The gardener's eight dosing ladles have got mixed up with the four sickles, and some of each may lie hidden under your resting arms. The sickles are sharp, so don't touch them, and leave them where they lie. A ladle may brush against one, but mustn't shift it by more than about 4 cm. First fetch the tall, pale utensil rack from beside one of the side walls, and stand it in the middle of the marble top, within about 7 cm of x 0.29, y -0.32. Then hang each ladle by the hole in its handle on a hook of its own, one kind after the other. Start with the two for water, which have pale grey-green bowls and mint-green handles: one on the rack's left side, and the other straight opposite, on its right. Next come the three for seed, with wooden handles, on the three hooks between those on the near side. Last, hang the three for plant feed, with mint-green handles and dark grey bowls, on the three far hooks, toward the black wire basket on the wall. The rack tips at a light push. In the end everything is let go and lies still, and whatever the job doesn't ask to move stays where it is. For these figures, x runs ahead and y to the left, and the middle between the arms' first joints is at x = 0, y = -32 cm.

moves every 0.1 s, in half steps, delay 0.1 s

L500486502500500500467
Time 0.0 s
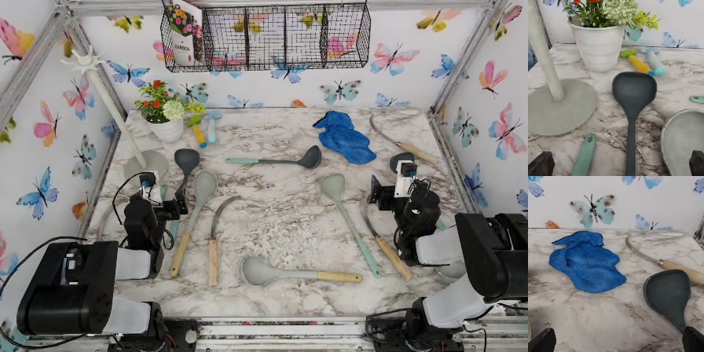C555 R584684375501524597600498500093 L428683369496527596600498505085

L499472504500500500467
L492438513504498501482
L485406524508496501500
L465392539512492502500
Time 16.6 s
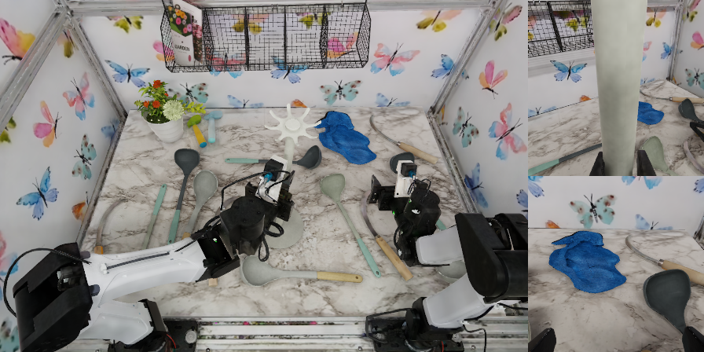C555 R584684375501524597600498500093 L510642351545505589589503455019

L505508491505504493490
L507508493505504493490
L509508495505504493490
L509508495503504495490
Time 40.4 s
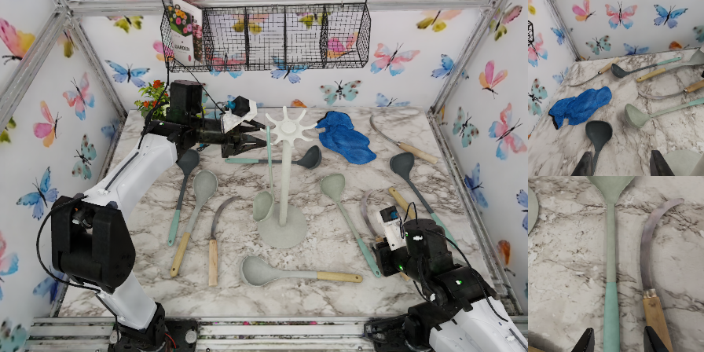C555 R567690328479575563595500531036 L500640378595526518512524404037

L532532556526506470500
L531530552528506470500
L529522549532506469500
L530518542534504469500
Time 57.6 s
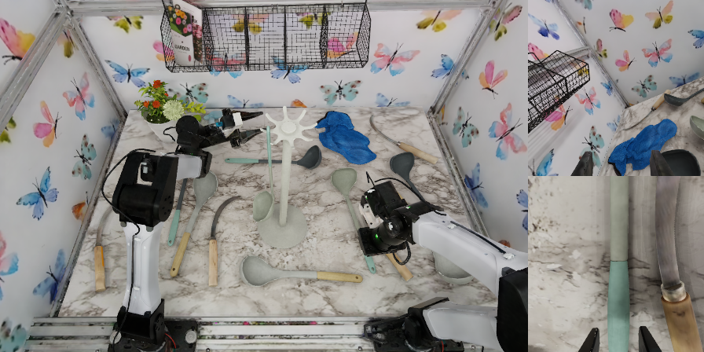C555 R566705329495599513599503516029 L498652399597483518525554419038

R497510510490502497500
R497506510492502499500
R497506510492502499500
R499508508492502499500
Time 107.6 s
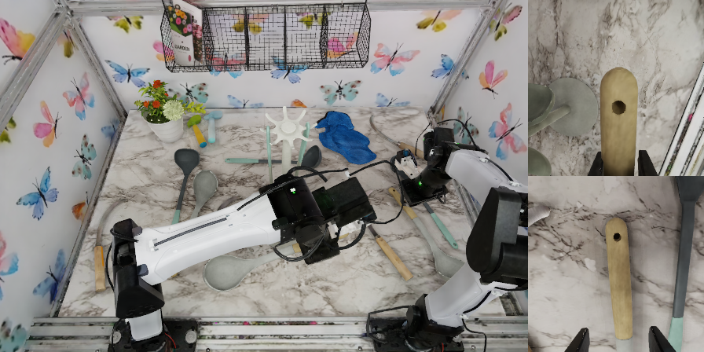C555 R598694361502599515596494527043 L525653317530592526531516406021

L467352527525476444490
L455346526528474440490
L449334527529470433490
L467358523526478442490
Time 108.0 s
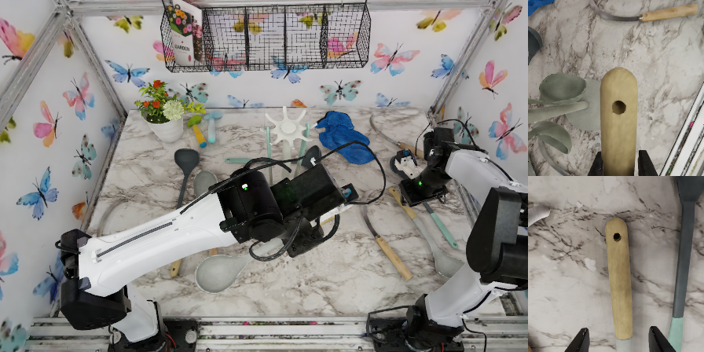C555 R598694361502599515596494527043 L517640319540584537543518412021

L471362524526478440490
L463370527526474440490
L447364529528470436490
L432356531527468432490
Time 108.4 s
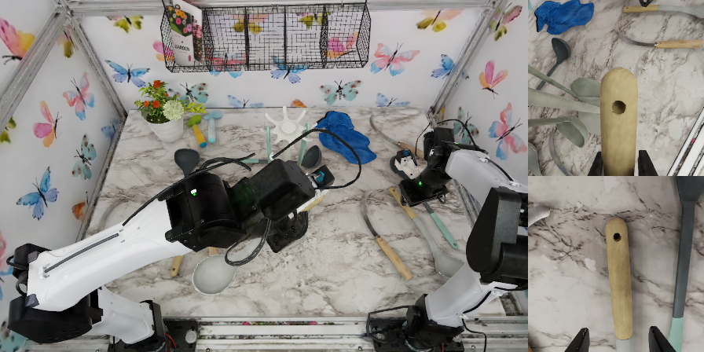C555 R598694361502599515596494527043 L510629321549572550557517420021

L428356532527468432490
L438372531526472438490
L450394533523476444490
L458410534521478449490
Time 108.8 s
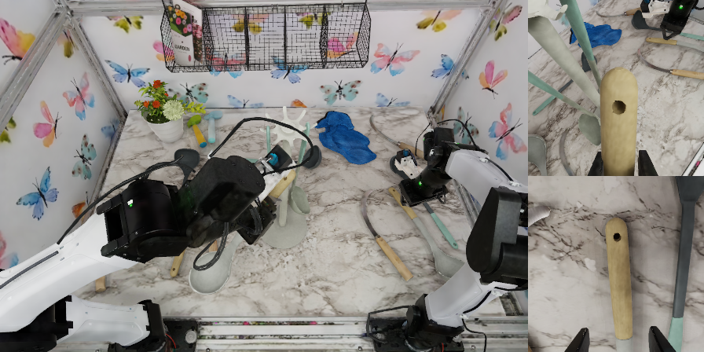C555 R598694361502599515596494527043 L500621325552560561570512429021

L462416533522480451490
L473414524522486455490
L485414522520490457490
L495418521521494461490
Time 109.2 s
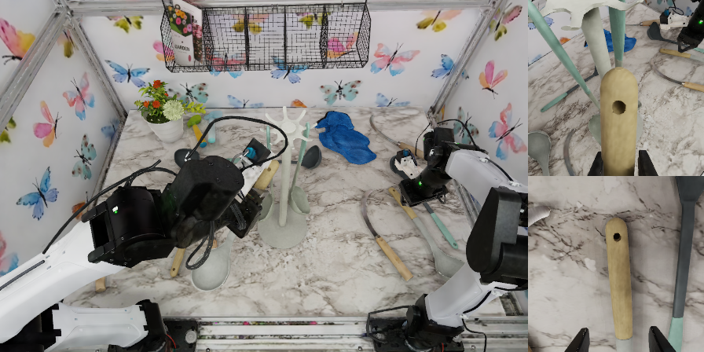C555 R598694361502599515596494527043 L496622328551556566575509435021

L499426520519496463490
L498430518519498465490
L500426516519498465490
L500424514519500465490
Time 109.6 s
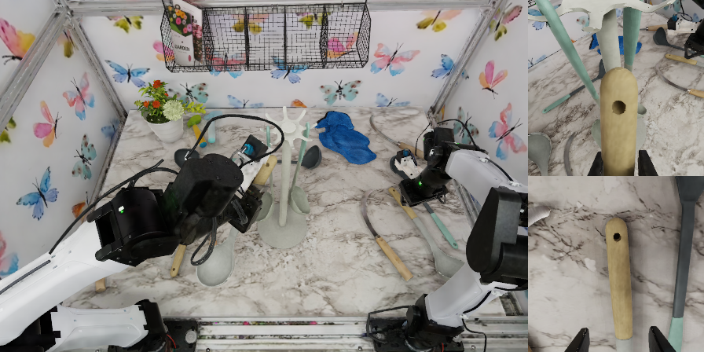C555 R598694361502599515596494527043 L496624331549555568577508437021

L501420510519502465490
L501418506520502467490
L500416500518504467490
L500416498518504467490
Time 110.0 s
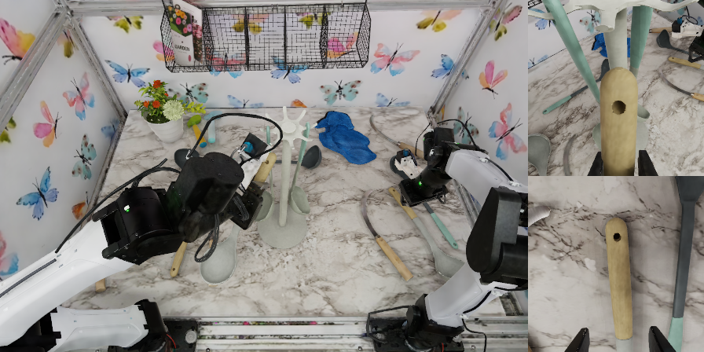C555 R598694361502599515596494527043 L496624333549554568578507438021

L500416498518504469490
L498416498518504469490
L500422498518504471490
L502436500515502478490
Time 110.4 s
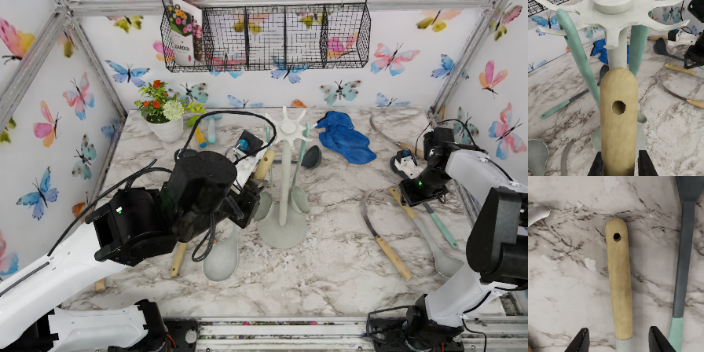C555 R598694361502599515596494527043 L495619332553548570578504438021

L508458503510502485490
L511478505505502491490
L508488503
L505492503
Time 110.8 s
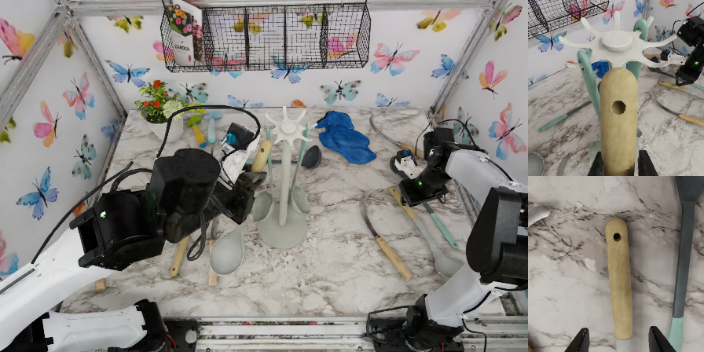C555 R598694361502599515596494527043 L496614332557541571578501437021

L502496502
hold
hold
hold
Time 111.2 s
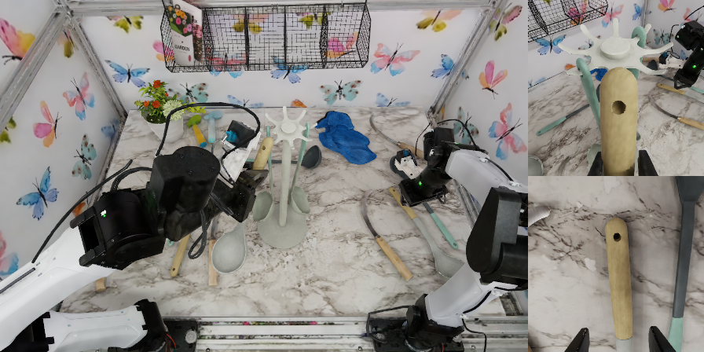C555 R598694361502599515596494527043 L496614333557541571577501437021

hold
L501504504500498502490
L501508510499496504490
L502510512
L502510512
L499506506
L499504504
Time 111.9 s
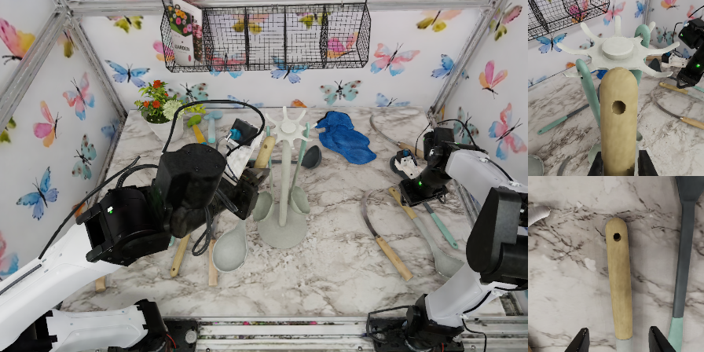C555 R598694361502599515596494527043 L497615334556542571578501438021

L500504502
hold
L503504504
L503506506498498502490
L503508506
L503506506
L501504504
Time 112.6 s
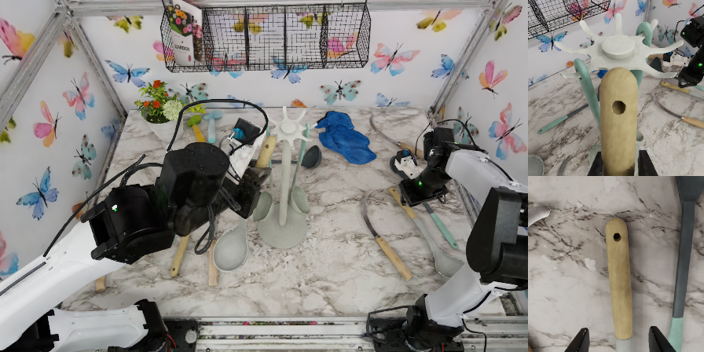C555 R598694361502599515596494527043 L498616335555543571578502438021

L501504504500498502490
L503506506
L505508507499498504490
L505508509
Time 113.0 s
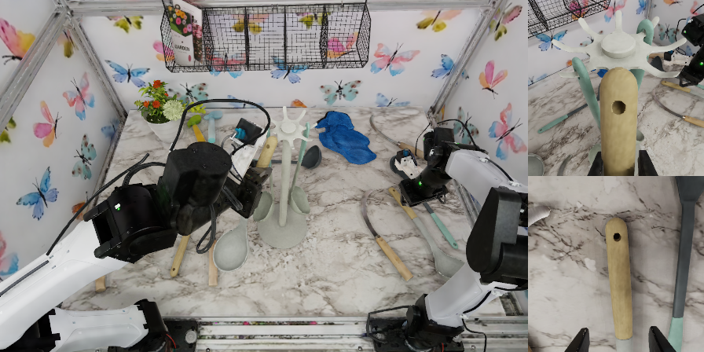C555 R598694361502599515596494527043 L498617336555544571579502438021

L503506510
L501510506499498504490
L500512502
L500510500
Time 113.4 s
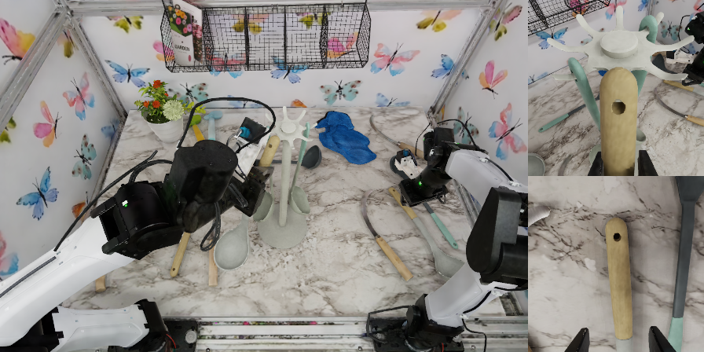C555 R598694361502599515596494527043 L499618337554545571579503439021

L498508500
L498508500
L498508500
L498508500
L498508500
L498508500
L498508500
L498508500
L498508500
L498506500
hold
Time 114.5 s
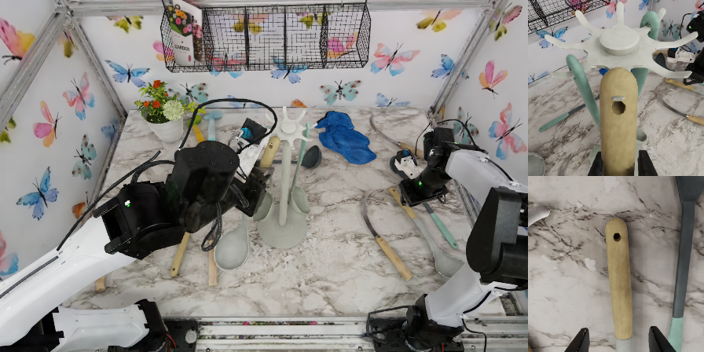C555 R598694361502599515596494527043 L499618337553545572579503439021

hold
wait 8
L498502498498500502516
L498502498498500502516
L498502498498500502514
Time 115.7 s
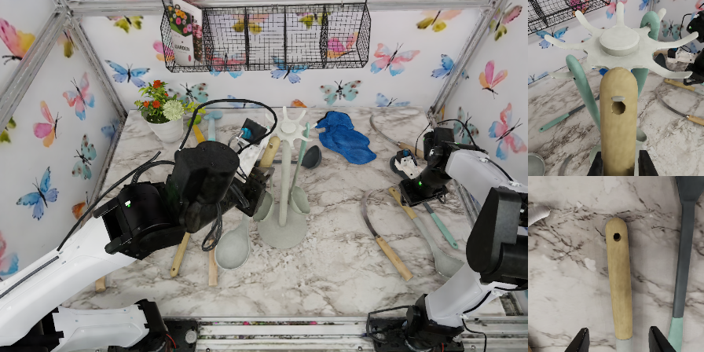C555 R598694361502599515596494527043 L499619337553546571579504439035

hold
hold
hold
L502494500
